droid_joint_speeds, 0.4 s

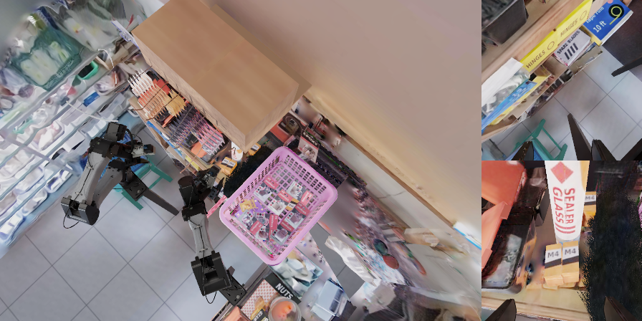R joints 63 91 56 -10 40 37, 276 3 153, 82 20 -54, 20 -98 -6, 67. L joints 28 35 33 -75 32 67, 130 278 117, 42 -38 -82, -67 -74 -1, 43. Camera 120 -297 1501, 20 19 -96, 70 -71 0

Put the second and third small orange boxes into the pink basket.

[-0.10, 0.56, 0.01, 0.43, -0.08, -0.08, 0.27, 0.00, 0.00, 0.00, 0.00, 0.00, 0.00, 0.53]
